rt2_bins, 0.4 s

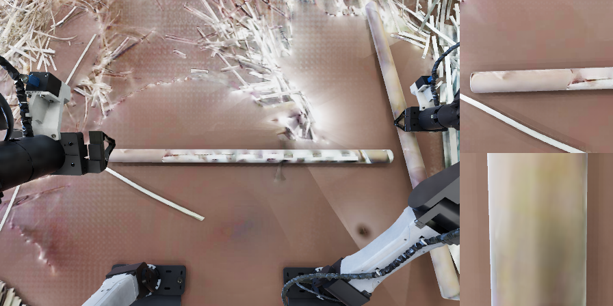R 437 -502 45, 31 5 -95, 1 -100 -4, 37. L 278 269 312, 49 -1 -87, -3 -100 0, 93. Camera 137 -8 713, 29 3 -96, 1 -100 -3

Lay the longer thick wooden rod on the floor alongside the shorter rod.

0 128 142 142 128 127 135 183 128 128 128 128 128 128 0
